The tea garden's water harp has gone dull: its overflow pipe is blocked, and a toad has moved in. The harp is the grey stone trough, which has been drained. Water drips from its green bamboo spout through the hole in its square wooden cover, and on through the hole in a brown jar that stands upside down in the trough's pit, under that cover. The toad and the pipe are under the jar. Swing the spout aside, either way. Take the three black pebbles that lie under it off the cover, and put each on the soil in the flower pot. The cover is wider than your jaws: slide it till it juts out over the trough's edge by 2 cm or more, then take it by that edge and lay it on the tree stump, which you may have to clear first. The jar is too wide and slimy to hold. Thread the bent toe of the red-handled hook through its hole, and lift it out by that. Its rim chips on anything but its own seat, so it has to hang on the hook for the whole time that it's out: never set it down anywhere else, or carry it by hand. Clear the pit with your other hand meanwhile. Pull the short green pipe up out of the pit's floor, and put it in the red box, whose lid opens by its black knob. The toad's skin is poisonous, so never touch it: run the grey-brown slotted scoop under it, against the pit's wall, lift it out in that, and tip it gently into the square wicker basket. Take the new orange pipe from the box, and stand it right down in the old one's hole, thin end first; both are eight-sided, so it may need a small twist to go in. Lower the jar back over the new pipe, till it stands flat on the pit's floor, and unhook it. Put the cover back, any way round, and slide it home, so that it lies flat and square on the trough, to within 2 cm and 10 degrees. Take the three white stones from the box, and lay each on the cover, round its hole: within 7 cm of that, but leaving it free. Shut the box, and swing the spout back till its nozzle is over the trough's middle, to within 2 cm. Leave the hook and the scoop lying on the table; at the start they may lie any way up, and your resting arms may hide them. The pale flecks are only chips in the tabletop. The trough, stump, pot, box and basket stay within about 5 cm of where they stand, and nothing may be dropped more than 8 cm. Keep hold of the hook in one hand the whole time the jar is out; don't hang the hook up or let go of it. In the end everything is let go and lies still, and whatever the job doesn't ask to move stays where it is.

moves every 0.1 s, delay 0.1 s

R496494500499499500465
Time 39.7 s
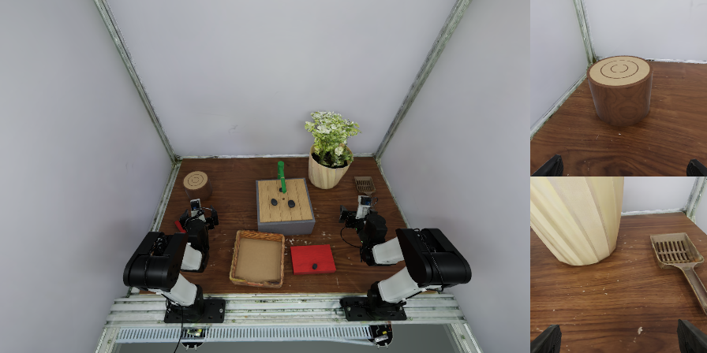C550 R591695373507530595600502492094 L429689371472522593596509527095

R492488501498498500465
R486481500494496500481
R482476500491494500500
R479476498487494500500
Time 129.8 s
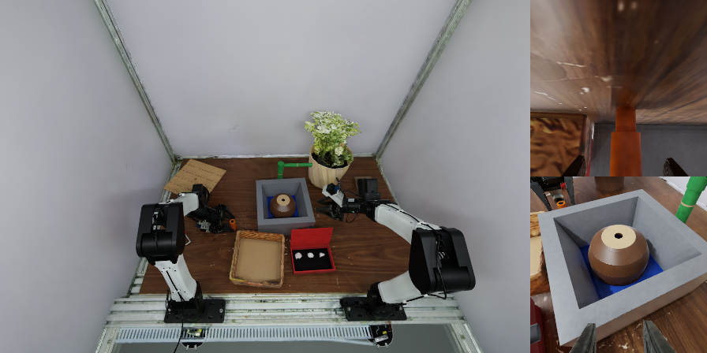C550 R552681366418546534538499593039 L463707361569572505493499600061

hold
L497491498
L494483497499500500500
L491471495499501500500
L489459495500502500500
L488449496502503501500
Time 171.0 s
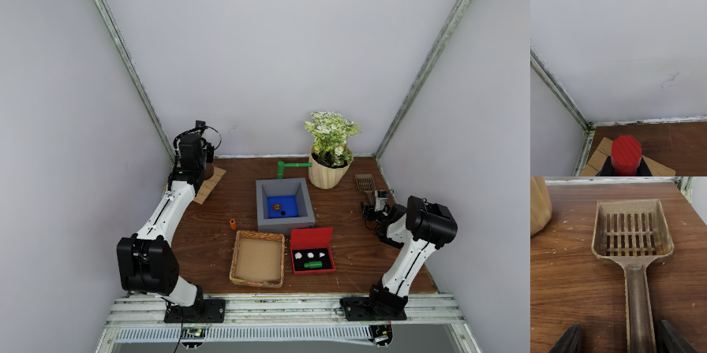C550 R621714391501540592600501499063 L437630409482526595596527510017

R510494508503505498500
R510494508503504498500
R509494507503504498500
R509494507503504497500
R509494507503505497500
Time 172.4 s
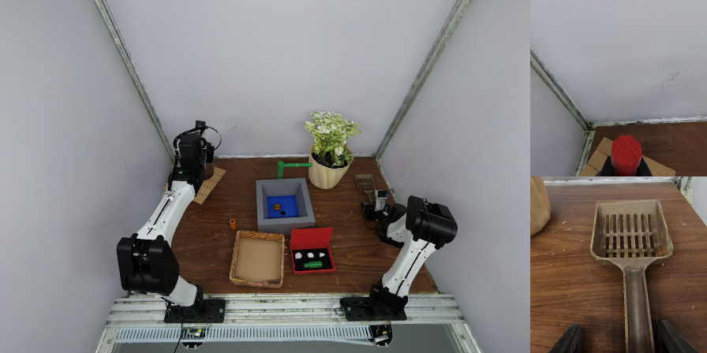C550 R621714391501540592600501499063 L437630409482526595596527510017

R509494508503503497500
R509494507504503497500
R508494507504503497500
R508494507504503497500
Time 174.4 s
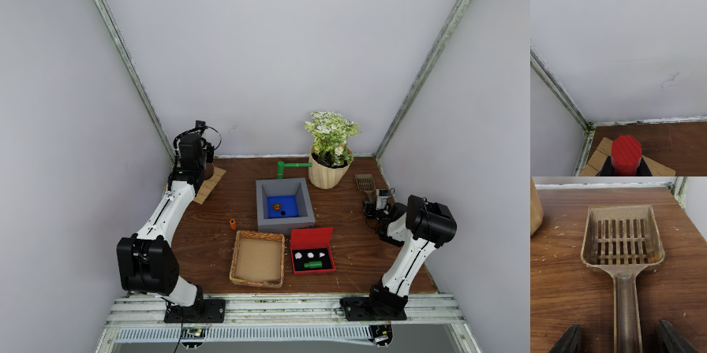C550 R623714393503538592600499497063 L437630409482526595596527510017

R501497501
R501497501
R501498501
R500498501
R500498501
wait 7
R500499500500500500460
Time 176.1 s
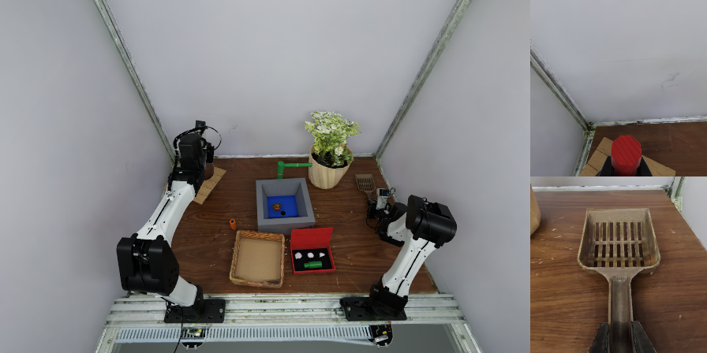C550 R624713393504538593600499496019 L437630409482526595596527510017

R500499500500500500482
R500499500500500500482
R499491499498500501490
R498483497496500503490
R493469492495499503490
R488458488494498503490
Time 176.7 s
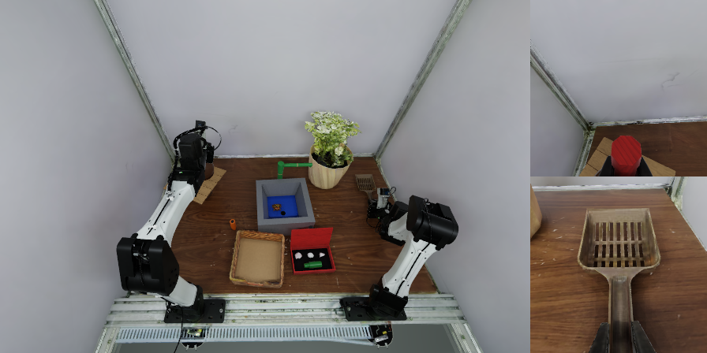C550 R623709393504540592600499496019 L437630409482526595596527510017

R479458474494497502490
R471466461492496503490
R465480450489495503490
R461486449488494504490
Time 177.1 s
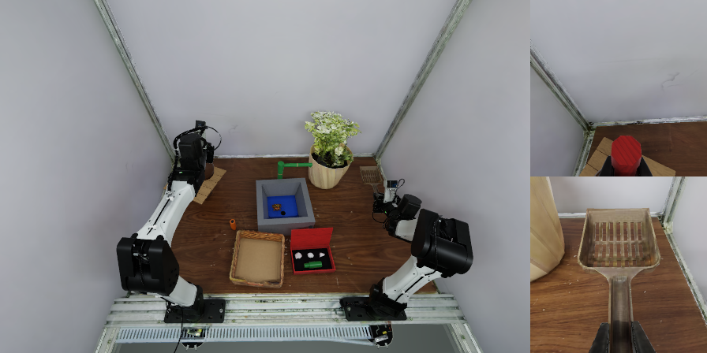C550 R619690385503539592600498497019 L437630409482526595596527510017

R460487449488493503490
R460488448488493503490
R458488449489491502490
R455490451489489501490
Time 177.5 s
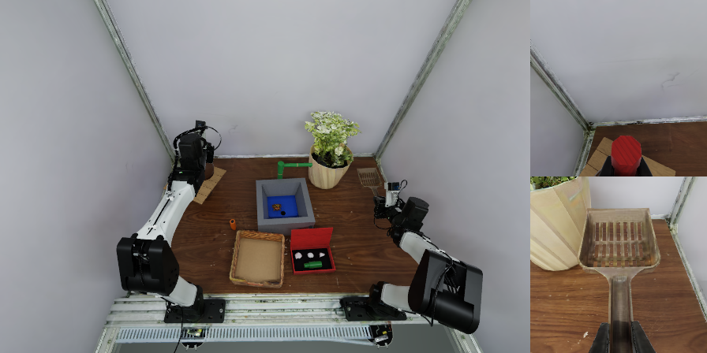C550 R611679373501541591600496501019 L437630409482526595596527510017

R451500453484482498490
R449509454480476496490
R444507458478468493490
R439499459480463491490
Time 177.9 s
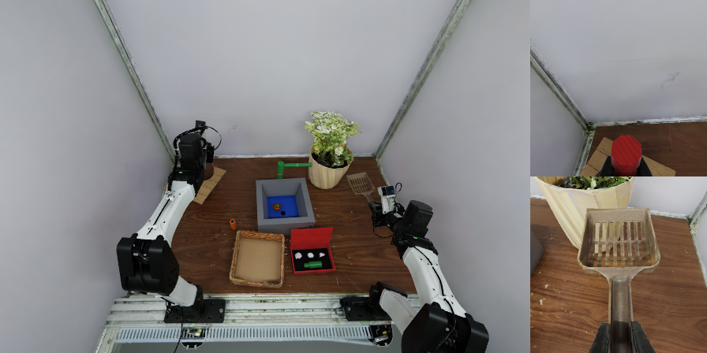C550 R597672360487551585597491521019 L437630409482526595596527510017

R436495467483454490490
R439496473484449489490
R444501485485447492490
R447504493485447494490
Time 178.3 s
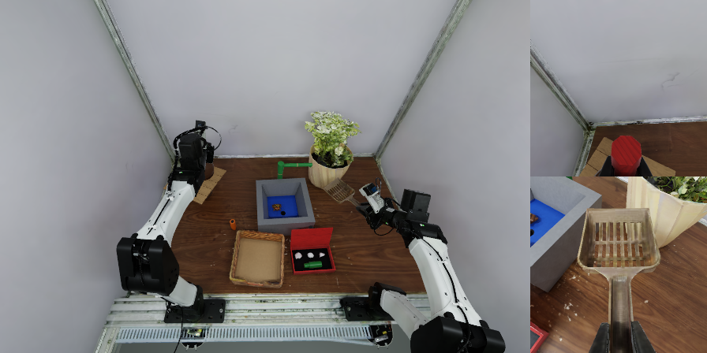C550 R582666356460564566576483563019 L437630409482526595596527510017

R448506500487450498490
R448500506490453501490
R449498512491458505490
R452498515490462507490
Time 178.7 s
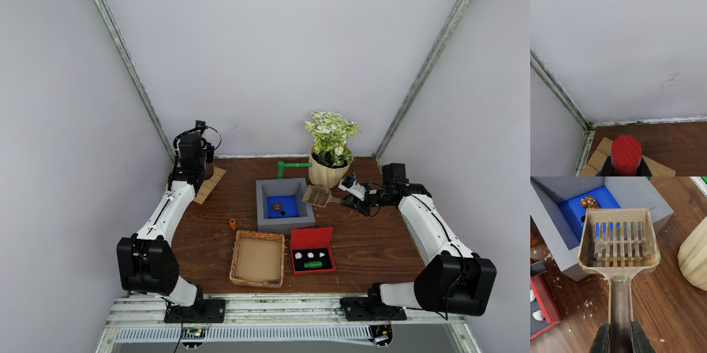C550 R570667363441572538543488589019 L437630409482526595596527510017

R456499513490466509490
R459498511489468509490
R465502510489473507490
R471505512489477504490
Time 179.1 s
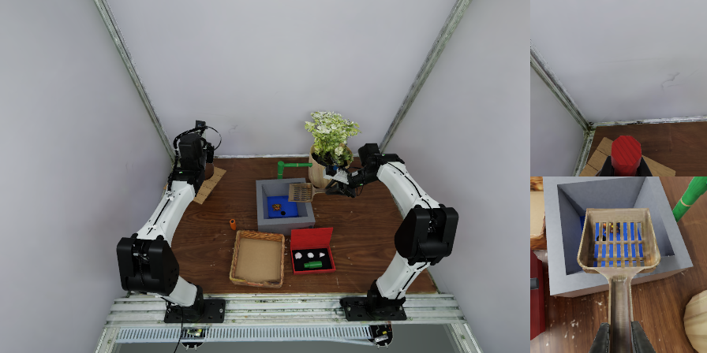C550 R557666378431571512508492599019 L437630409482526595596527510017

R484513504489487489490
R495518497490496474490
R497517486491500469490
R496514484492502469490
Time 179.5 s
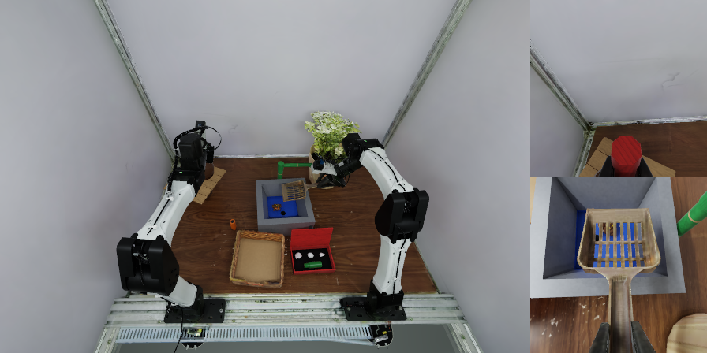C550 R552668384443582505496490599019 L437630409482526595596527510017

R495514486492501478490
R494514487492501485490
R498514488491501491490
R501512488491501495490
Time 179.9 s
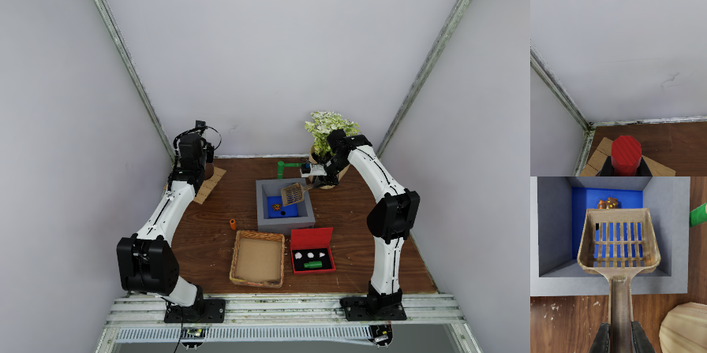C550 R549669383457590507493489599019 L437630409482526595596527510017

R501509488491501497490
R500509488491501498490
R500508488492501499490
R499509487492501499490
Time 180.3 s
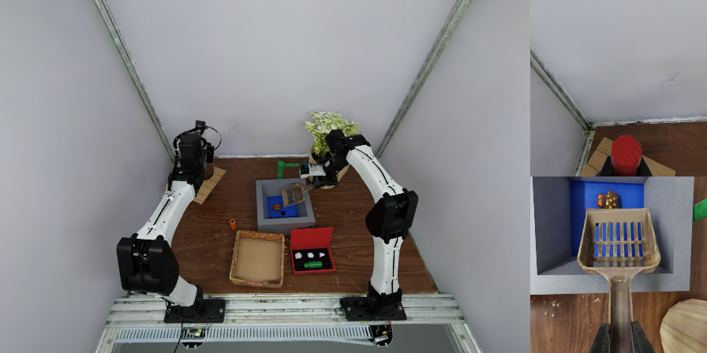C550 R549669383459591507494490599019 L437630409482526595596527510017

R499509487492500499490
R499509487492500499490
R499508487492500499490
R499508487492500500490
R499508487492500500490
R499508487492500500490
R499508487491500500490
R502513484491502490490
R505516483492504481490
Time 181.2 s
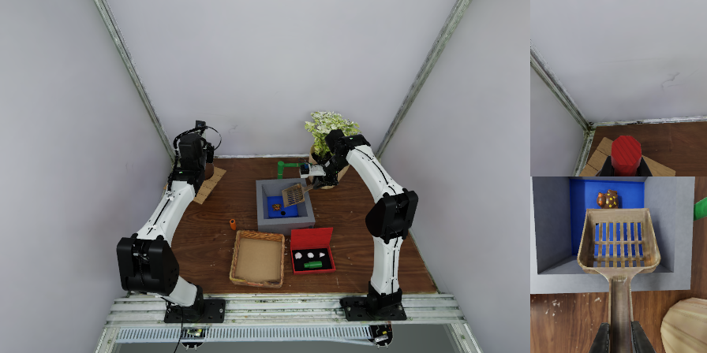C550 R549669383460592506494490599019 L437630409482526595596527510017

R498520485494503480490
R493521489496501483490
R493523492496501487490
R494526494495501489490
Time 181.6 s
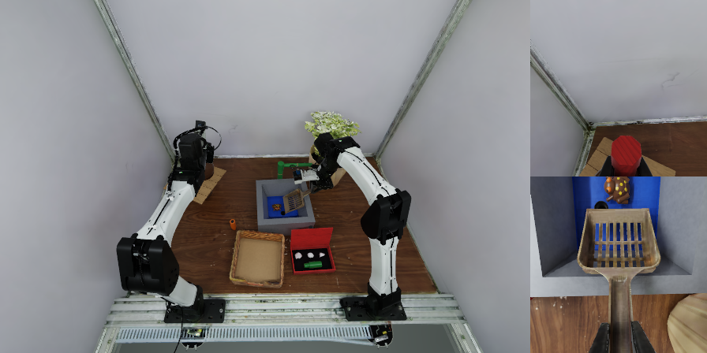C550 R546673380476597506493492599019 L437630409482526595596527510017

R491526496495502495490
R487525497495501501490
R484521497495501505490
R480519498495501507490
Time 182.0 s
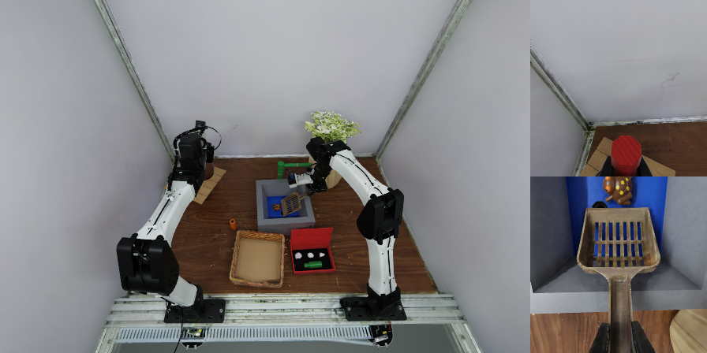C550 R543677380477597506493493599019 L437630409482526595596527510017

R478519497495500508490
R475519497494500508490
R475519495494500508490
R475517495494500507490
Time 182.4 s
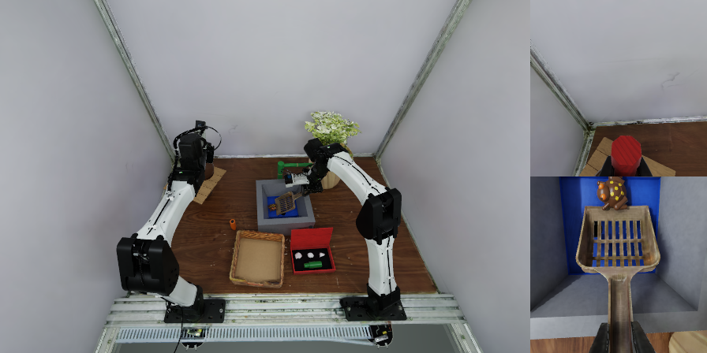C550 R537680382470595506494492599019 L437630409482526595596527510017

R477516493494499506490
R478515493494499505490
R482513493494500504490
R486513492494500503490
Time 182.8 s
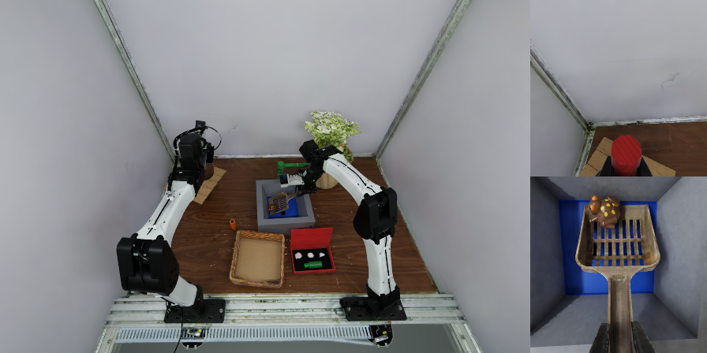C550 R532681382466594506494491599019 L437630409482526595596527510017

R490512492494500502490
R490512491493500502490
R490512491493500502490
R490512491493500502490
R490512491493500502490
R490512491494500502490
R490511492494499502490
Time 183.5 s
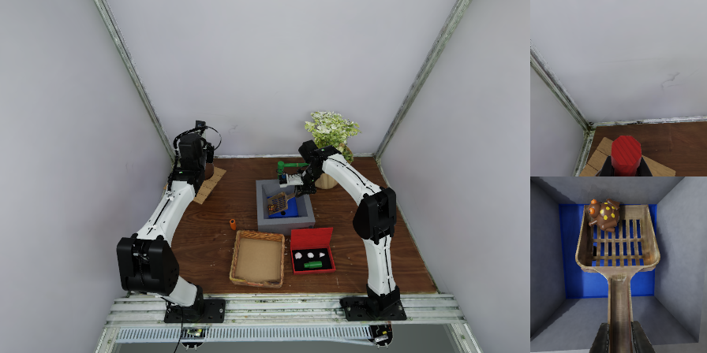C550 R532681382466594506495492600019 L437630409482526595596527510017

R490511492494499502490
R490511492494499502490
R490511492494499502490
R490511492494499502490
R490511492494499502490
R491511492494499502490
R486504496496497515490
R482498501498495528490
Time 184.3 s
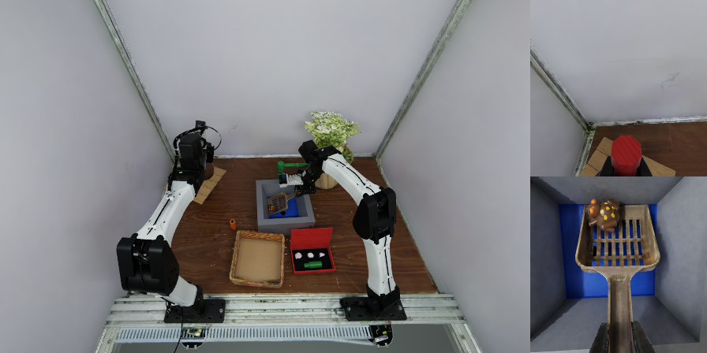C550 R532682382466594505496493600019 L437630409482526595596527510017

R484494500499494538490
R482485499502492544490
R482475494502492547490
R482463490501492549490
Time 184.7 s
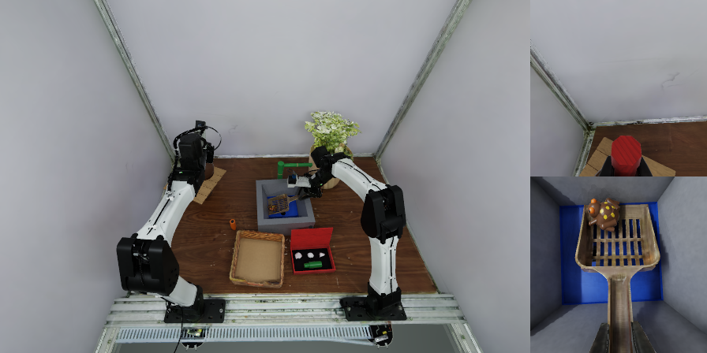C550 R536688382442581501498498600019 L437630409482526595596527510017

R493454488500495544490
R504447487499497539490
R501442478502499527490
R496441469505501515490
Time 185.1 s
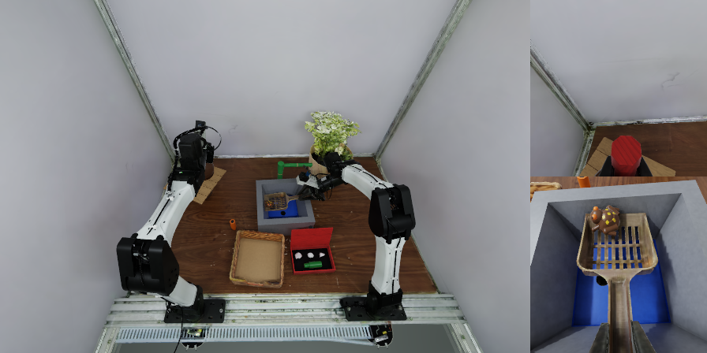C550 R536684380418557497498504600019 L437630409482526595596527510017

R486447459506502506490
R479455456506502501490
R474469453504503498490
R477481454503504495490
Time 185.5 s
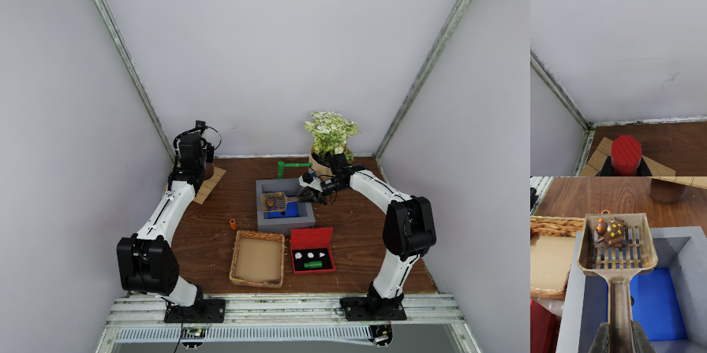C550 R530672365416554498498501600019 L437630409482526595596527510017

R480489456503506494490
R481491459504507494490
R481493460505507494490
R480493462506507495490
